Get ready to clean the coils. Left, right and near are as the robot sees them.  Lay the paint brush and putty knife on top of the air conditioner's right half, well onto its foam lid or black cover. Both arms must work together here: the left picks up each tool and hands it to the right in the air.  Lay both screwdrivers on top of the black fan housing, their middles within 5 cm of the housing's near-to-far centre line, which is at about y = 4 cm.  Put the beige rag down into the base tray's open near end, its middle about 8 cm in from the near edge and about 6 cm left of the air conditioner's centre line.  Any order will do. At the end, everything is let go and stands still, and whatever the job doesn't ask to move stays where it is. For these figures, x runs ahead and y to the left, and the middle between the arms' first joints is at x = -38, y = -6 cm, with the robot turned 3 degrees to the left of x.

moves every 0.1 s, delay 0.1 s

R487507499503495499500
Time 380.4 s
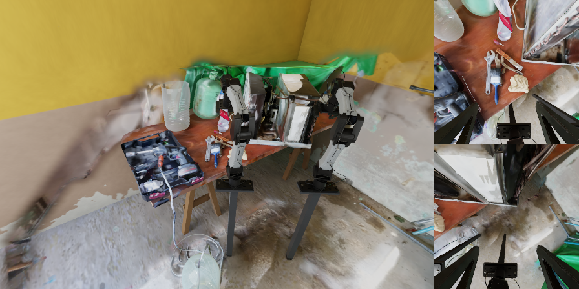C536 R651646518500590544600502497092 L512642527501587550600499498092

R473513498506490497500
R468513495507488497500
R467511493508488496500
R467513494509488496500
R470514494507489496500
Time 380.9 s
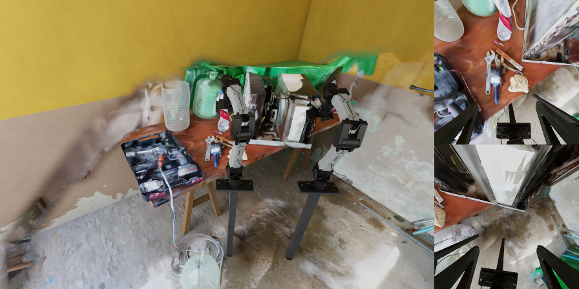C536 R640651518495586551599498513092 L512642527501587550600499498092

R470514494507489496500
R468514495508489496500
R472514495507490496500
R472514494508490496500
R470515495509489496500
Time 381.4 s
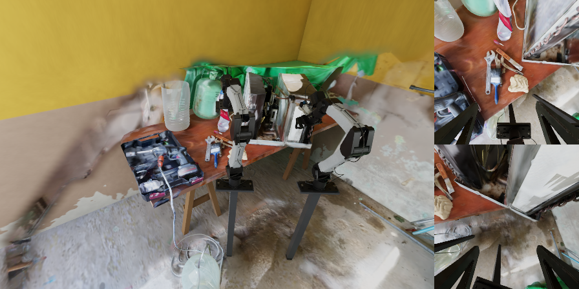C536 R625659517488581558594491532092 L512642527501587550600499498092

R473514495507490496500
R473514495507491496500
R470515497509490496500
R473514496508491496500
R474515496508490495500
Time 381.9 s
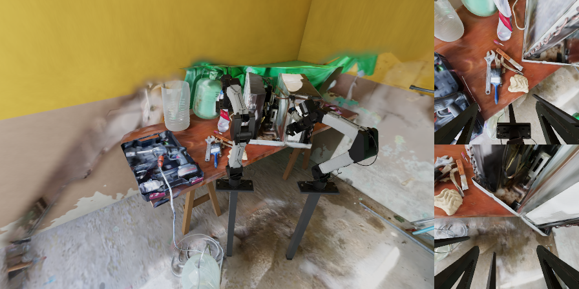C536 R611666516480575563586483548092 L512642527501587550600499498092

R471515497509489495500
R474513496508490495500
R473514496509489495500
R471516497510488494500
R474517496508489493500
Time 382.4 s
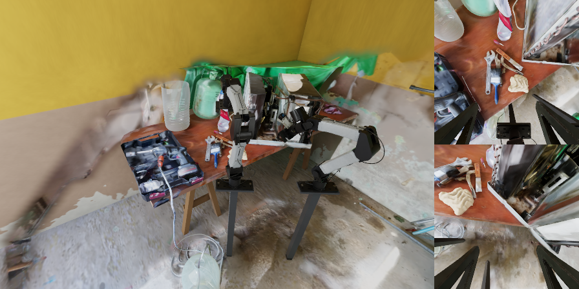C536 R597671515471568567577475559092 L512642527501587550600499498092

R473520496507488492500
R470519498509487493500
R473518497508488493500
R473521496508487492500
R469520496509486492500
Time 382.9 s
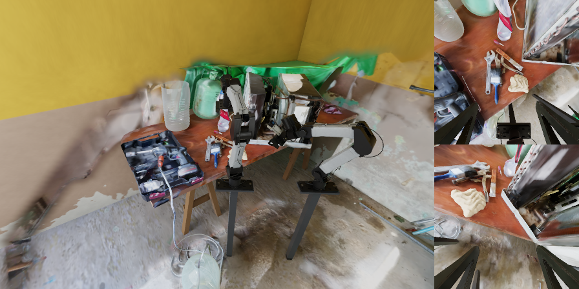C536 R583678514461562568564465568092 L512642527501587550600499498092

R472519495508487492500
R472521495508487491500
R469520496510486492500
R472519495509487492500
R472522494508486491500
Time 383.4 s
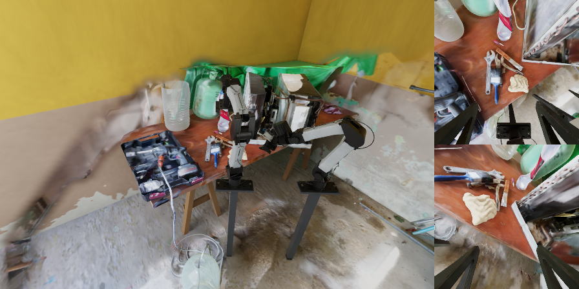C536 R569685513452556567549454574092 L512642527501587550600499498092

R471519495509486492500
R472519495508487493500
R483515494506490494500
R485512494505491495500
R484509495505491496500
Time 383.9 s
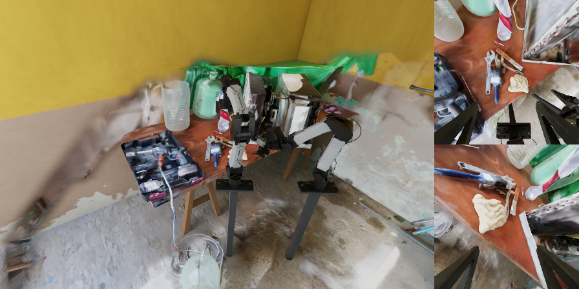C536 R558691513446553565535444575092 L512642527501587550600499498092

R483511495504491496500
R485509495503492496500
R486505495503493497500
R485501496503493499500
R484498497504493500500
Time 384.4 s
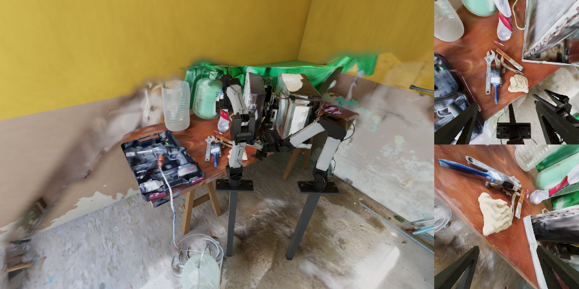C536 R555696512444554563527439575092 L512642527501587550600499498092

R484498497503494500500
R483498496503494500500
R485496498503495501500
R487492499503495502500
R489491500502496502500
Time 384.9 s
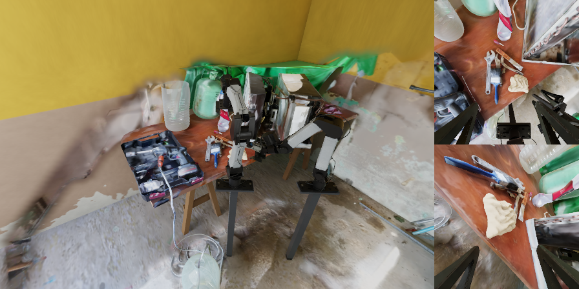C536 R552698512443554562522437575092 L512642527501587550600499498092

R489491499502497502500
R490491500502497502500
R490491500502498502500
R491492500501498502500
R494494500
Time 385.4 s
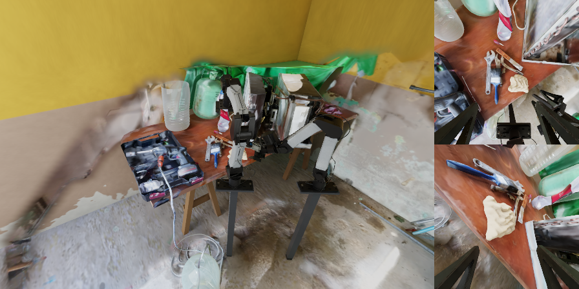C536 R551697512441553562521437574092 L512642527501587550600499498092

R497497500
hold
hold
hold
R498500501497499495477 L485500501
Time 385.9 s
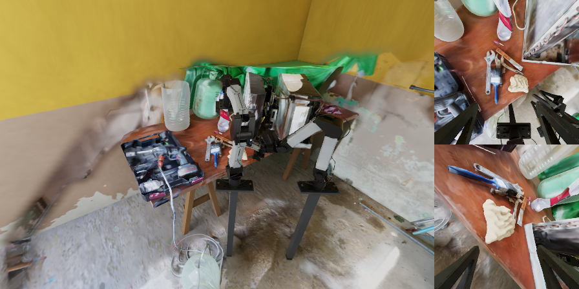C536 R550696512440552561521437574092 L512642527501587550600499498092

R497499503495498491477 L470500502
R495496505494497489489 L461500504
R495495506493497489477 L461496506502504500500
R496497506493496488477 L463491506503506500500
R497497508493497489489 L464490506504507501500
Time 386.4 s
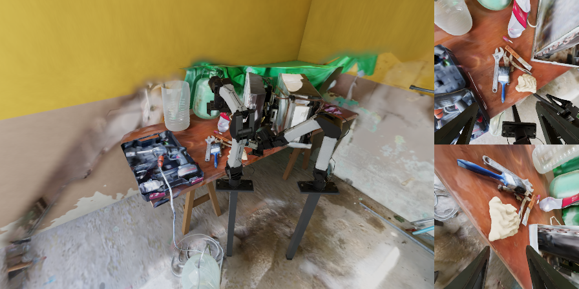C536 R547696511447566553508442581053 L497644527500588547600498504092

R496497512492497487477 L478490506504507501500
R495497514491497485477 L492491505504507501500
R491496519491497486470 L501490504504506501500
R488497522492497487481 L502490503504504501500
R484498527493497490488 L501491502504502500500
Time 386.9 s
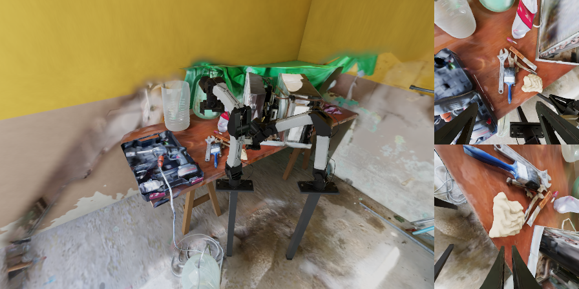C536 R544694515462583540492453588008 L490644528501588547600499500092

R481500530495498492500 L501491502504502500500
R479501534497499495500 L500493501503501500500
R479502536498499497500 L500495501
R485503531 L500498500
R485504531
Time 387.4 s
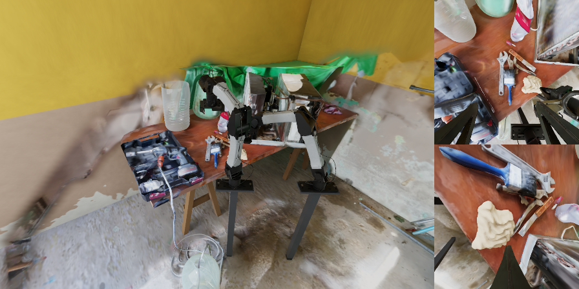C536 R533693526468588535485459590000 L490642529502587550600499498092

R483504533
R484505532
R489513527
R493520523
R498529516
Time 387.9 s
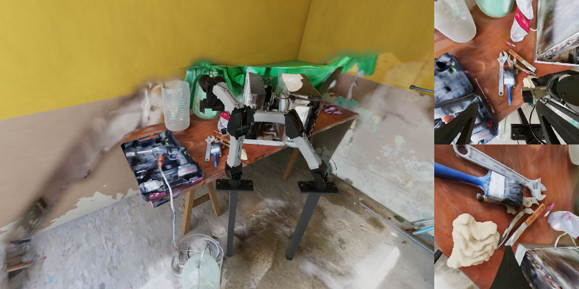C536 R524694537467588535485459590000 L490642529502587550600499498092

R504537510498501497500
R507540506498501497500
R513547503497502496500
R515554501496502495500
R516556500495502494500
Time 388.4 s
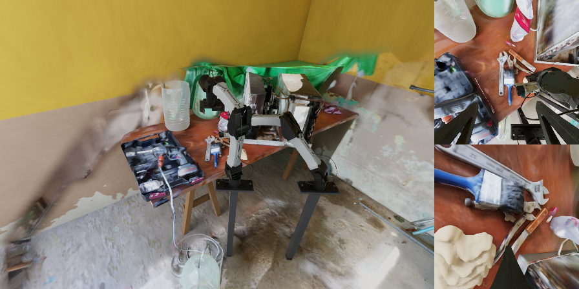C536 R520703541465586536485456589000 L490642529502587550600499498092

R516543500495502494500
R516530500496502495500
R514518501497502497500
R514515502497502497500
R517514497497502497500
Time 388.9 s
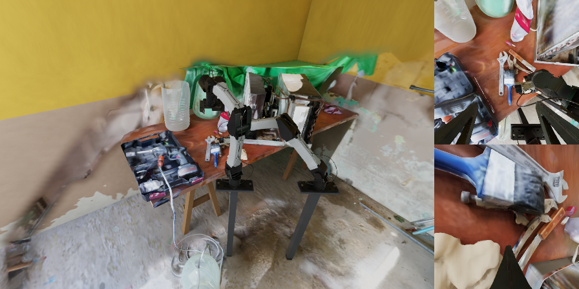C536 R521712540467587535484458589000 L490642529502587550600499498092

R520514492497502497500
R520508489498502497500
R518497487
R518497485
R517496484
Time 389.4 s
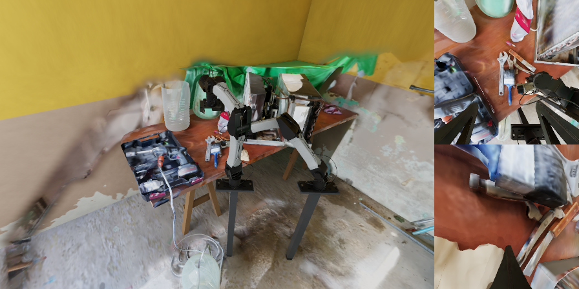C536 R525717537469589534484460590000 L490642529502587550600499498092

R514496489
R511496493
R507481496
R506466497
R503466498
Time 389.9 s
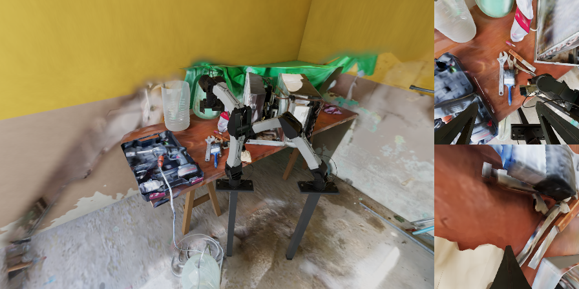C536 R529717535471590532483462591000 L490642529502587550600499498092

R495451505503502504500
R494440506504502505500
R493445507505502506500
R497445502506503509514
R504449496506503509509
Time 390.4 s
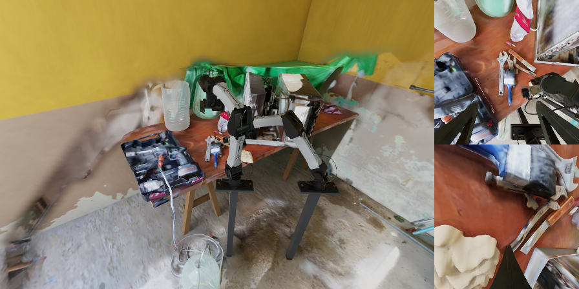C536 R529708534473591531482464591002 L490642529502587550600499498092

R515459483508505512524
R523472473509506515518
R528485467507506512510
R530492466507507511522
R532494467508508512522
